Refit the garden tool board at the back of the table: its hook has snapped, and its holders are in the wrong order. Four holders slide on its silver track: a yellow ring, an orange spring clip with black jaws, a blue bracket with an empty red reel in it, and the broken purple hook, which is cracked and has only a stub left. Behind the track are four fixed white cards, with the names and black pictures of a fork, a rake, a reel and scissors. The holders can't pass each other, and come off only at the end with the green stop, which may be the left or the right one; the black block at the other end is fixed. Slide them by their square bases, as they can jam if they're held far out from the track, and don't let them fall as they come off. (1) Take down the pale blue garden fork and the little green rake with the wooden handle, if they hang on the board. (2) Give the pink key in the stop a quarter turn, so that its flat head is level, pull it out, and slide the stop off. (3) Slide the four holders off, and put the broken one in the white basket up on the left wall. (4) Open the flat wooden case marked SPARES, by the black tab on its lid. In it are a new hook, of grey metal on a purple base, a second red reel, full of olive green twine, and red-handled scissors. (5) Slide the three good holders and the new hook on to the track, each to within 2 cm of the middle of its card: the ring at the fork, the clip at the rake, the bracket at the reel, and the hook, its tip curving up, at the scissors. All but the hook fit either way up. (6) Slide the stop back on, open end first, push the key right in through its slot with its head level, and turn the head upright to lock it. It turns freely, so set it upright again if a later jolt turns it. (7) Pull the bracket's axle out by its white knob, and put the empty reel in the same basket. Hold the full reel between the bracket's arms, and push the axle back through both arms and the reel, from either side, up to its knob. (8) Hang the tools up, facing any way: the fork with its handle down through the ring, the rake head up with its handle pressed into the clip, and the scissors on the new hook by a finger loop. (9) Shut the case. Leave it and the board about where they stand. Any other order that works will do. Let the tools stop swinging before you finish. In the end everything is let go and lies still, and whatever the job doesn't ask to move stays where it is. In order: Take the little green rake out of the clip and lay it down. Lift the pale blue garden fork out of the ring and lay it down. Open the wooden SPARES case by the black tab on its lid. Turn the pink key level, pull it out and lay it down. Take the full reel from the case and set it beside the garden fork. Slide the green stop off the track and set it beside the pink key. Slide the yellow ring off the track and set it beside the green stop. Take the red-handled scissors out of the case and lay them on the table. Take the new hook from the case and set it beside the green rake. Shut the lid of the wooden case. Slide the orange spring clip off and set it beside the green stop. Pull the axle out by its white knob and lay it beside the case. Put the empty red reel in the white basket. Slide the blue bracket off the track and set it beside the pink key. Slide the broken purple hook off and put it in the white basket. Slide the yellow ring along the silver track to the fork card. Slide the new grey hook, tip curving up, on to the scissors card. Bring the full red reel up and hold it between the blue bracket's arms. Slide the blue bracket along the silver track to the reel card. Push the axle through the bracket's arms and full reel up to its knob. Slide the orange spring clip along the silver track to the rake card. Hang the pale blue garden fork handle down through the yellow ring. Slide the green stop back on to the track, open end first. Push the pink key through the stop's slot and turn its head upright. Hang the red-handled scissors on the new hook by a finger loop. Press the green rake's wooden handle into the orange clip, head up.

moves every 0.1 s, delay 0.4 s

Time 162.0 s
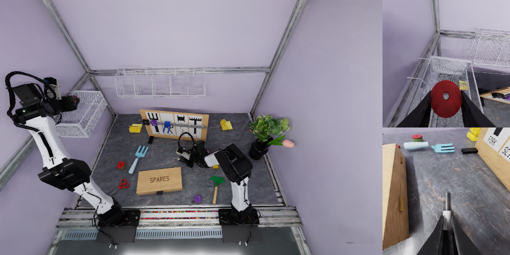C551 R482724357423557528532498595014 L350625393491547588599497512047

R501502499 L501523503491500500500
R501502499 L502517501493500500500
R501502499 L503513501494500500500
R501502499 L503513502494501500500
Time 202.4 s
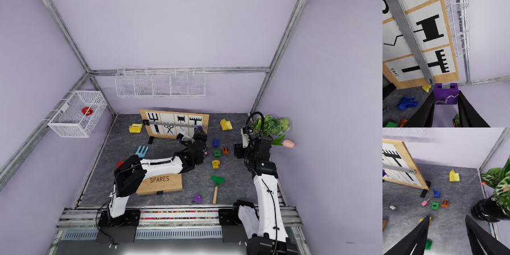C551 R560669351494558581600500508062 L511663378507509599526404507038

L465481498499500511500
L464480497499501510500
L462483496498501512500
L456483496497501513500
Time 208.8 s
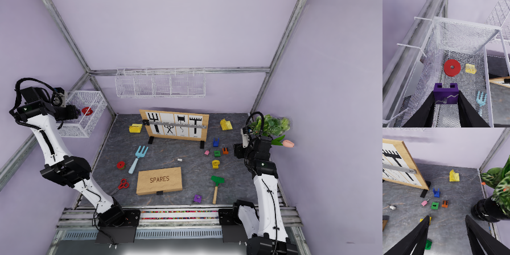C551 R560669351494558581600500508062 L347639383485570570598501520038

L502504502499499499500
L501506503498500499500
L500507503
L500505502
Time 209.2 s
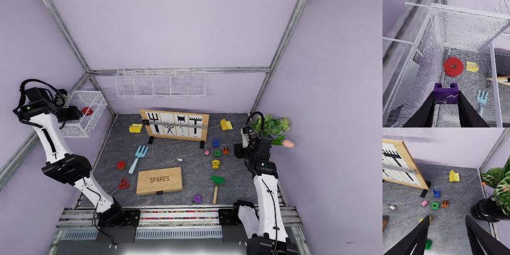C551 R560669351494558581600500508062 L347642384485573567598502520038

L502501500
L502500500
L502500500
L502500499
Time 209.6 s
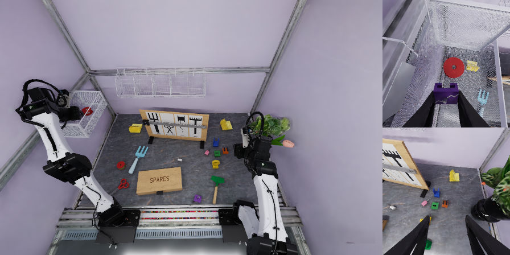C551 R560669351494558581600500508062 L347644385485574565598502520038

L502499500
L502496500
L501491500
L501491499
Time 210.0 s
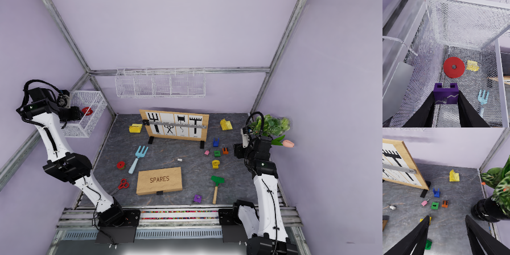C551 R560669351494558581600500508062 L347645385485575565598502520038

L501492498
L502492498
L502493498
L501496499
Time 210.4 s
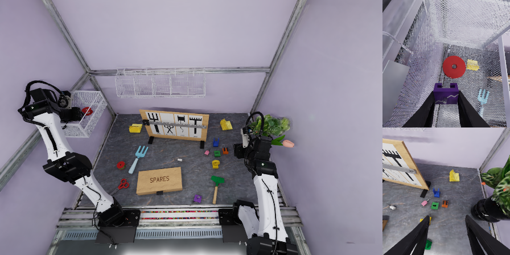C551 R560669351494558581600500508062 L347647385486575564598502520038

hold
L500502501
L500502501
R496505500496506503516 L500502501499500499514
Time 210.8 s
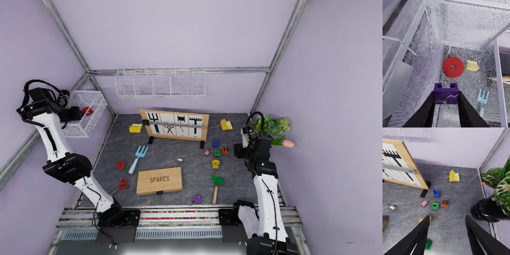C551 R560669351494558581600500508062 L347645385485574565598502520038

R493510499493513506516 L500502501499500499512
R491514499490518509509 L501496499501500499507
R493517498488523510500 L500495496502500499500
R498519497487526511500 L501484491506500500500
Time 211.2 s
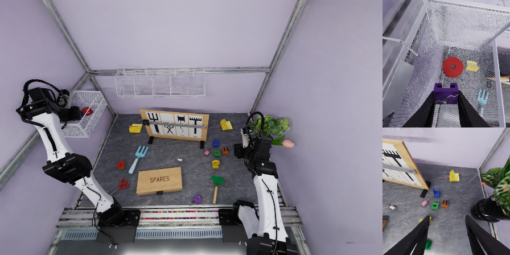C551 R560669351494558581600500507066 L347644385485574566598502520040

R499516497487528511500 L503470486510500501500
R500512497488529510500 L502456481514500503500
R499509498489529510500 L501447480517500504500
R502504498493522507500 L501463487512500503500
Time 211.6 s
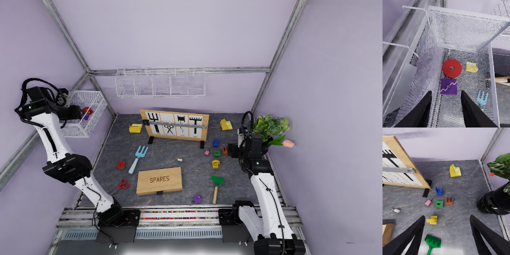C551 R553673351499565576600507496078 L348642385485572567598502520050

R502505497493522507500 L501468489511501502500
R500506497492523507500 L500470490511501501500
R495508497491524508500 L498471489511500501500
R494510497490525509500 L500470489511500502500
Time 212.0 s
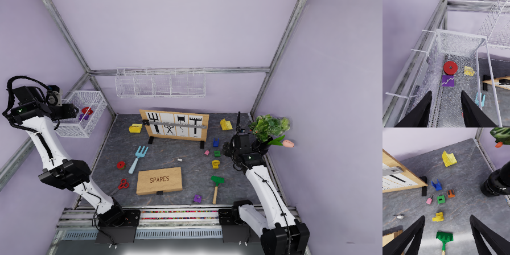C551 R549678351508575566595515472078 L349630380483563576598502521050

R496511495489526509500 L502478493508501502500
R496511495489526509500 L501488497504501501500
R495511494489526509500 L498497500
R494512493488526508500 L497500500
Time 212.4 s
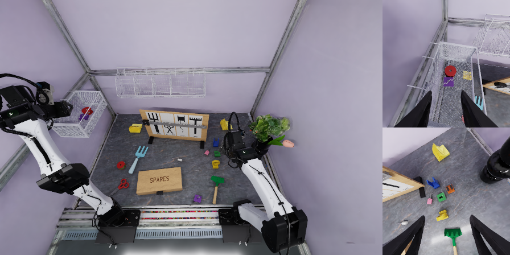C551 R546681351513582556587518453078 L348622377482555582598501521050

R494512493488526508500 L496501500
R493512493488526508500 L496502501
R493512492488525508500 L496502501
R491512491487524509500 L497503501
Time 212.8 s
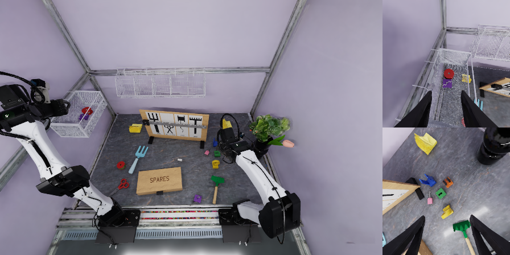C551 R543684352515588545574520435078 L350617376483550585598501520050

R490512490487524509500 L497504501
R488513490486524510500 L498504501
R488514489486523510500 L499504501
R488514489485523510500 L500503501
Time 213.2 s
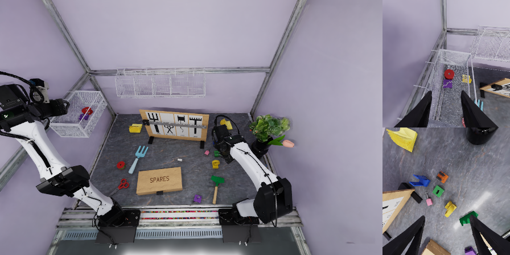C551 R539688353516594531554518418078 L349616376482550585598501520050

R488513489485523509500 L500501500
R488513489485524509500
R489514489486522508500
R492515489487519507500
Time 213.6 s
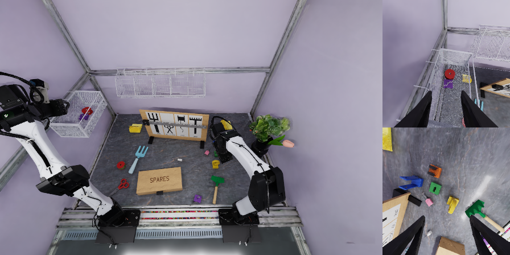C551 R535692354511598516530512405078 L349617376482550585598501520050

R495513490488515505500
R498511491491510503500
R500510492493506501500
R501510493495504500500
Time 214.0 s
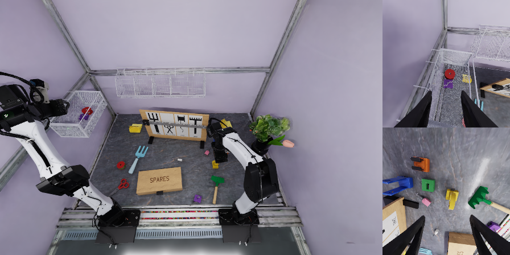C551 R531696355502600504509504400078 L349617376482550585598501520050

R502512492495503499500
R503515491494502498500
R503514491494501498500
R503511492494501498500
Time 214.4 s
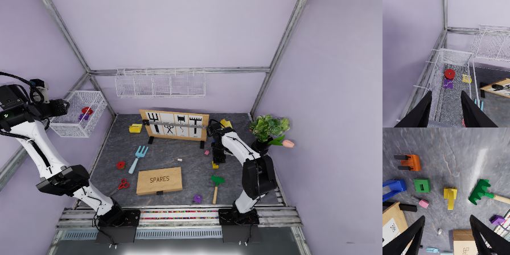C551 R530699355498600499499499400078 L349617376482550585598501520050

R504508492494501498500
R504506492495501498500
R504506491495501498500
R504506491494501498500
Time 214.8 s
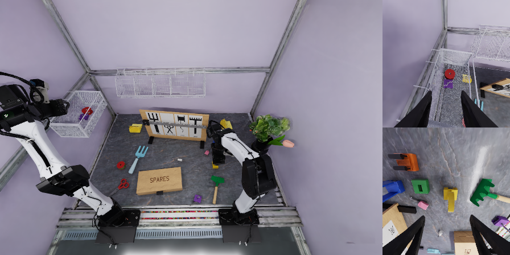C551 R529701355497600499498499400078 L349617376482550585598501520050

R504505491495501498500
R504504492496500498500
R503501494497500499500
R502500496
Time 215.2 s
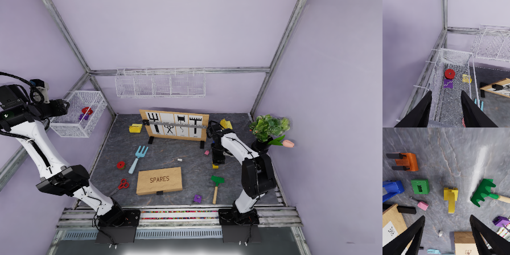C551 R529702355497600499498499400078 L349618376482550585598501520050

R501499498
hold
hold
hold
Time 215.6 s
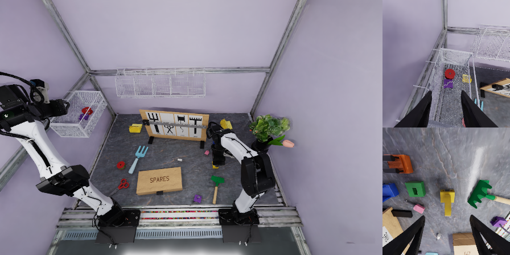C551 R530703353498600495497495400078 L349618376482550585598501520050

hold
hold
hold
hold
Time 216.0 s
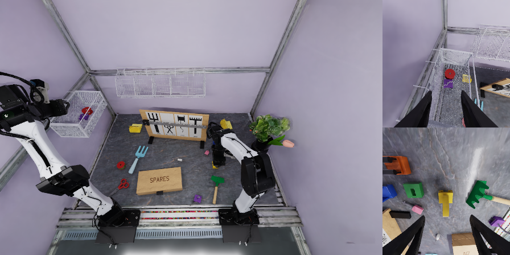C551 R530703353498600494497494400078 L349618376482550585598501520050

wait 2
R500511502
R500522502
R500530501
R501532500
R500526503
R499517505503501501500
R499514505503501501500
R500513503
R501514501
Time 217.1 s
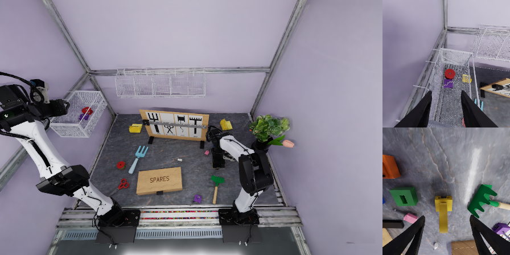C551 R531711352499600492497492400078 L349618376482550585598501520050

R501515500
R501514501
R501514500
R501513500
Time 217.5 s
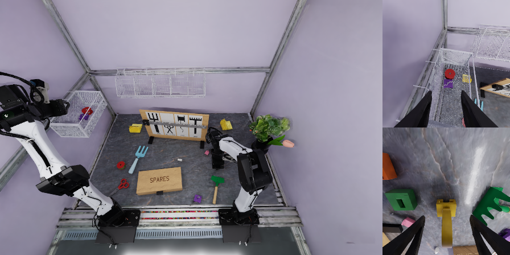C551 R530715353498600494497494400078 L349618376482550585598501520050

R501510500
R501507500
R501505499500500500494
R501504498500500500494
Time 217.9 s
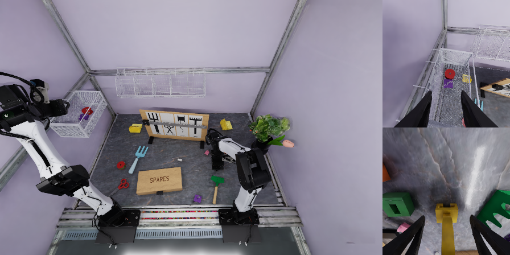C551 R530718353499600494497494400078 L349618376482550585598501520050

R501504498500500500488
R501503498500500500488
R501502499500500500488
R500501500500500500488
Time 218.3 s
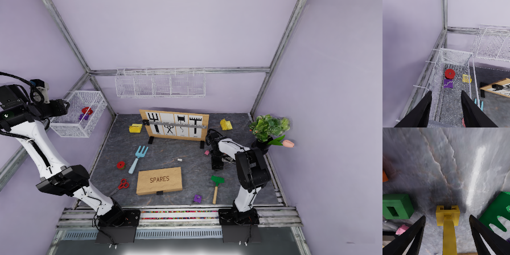C551 R530719353498600495497495400074 L349618376482550585598501520050

R500500500500500500488
R500500500500500500488
R500500500500500500488
R500500500500500500488
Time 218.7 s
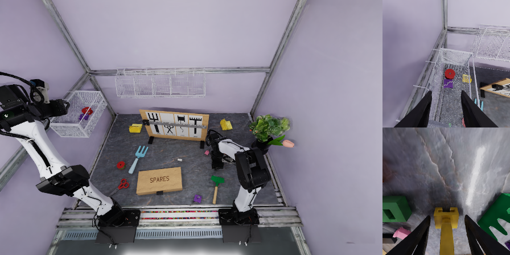C551 R531720353498600494497494400057 L349618376482550585598501520050

R500500500500500500488
R500500499500500500488
R500500499500500500494
R500500499500500500494
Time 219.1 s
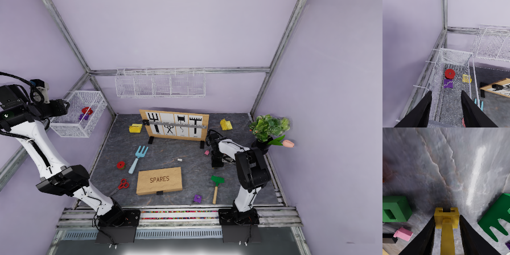C551 R531720353498600495497495400039 L349618376482550585598501520050

R500500500500500500494
R500500499500500500504
hold
hold
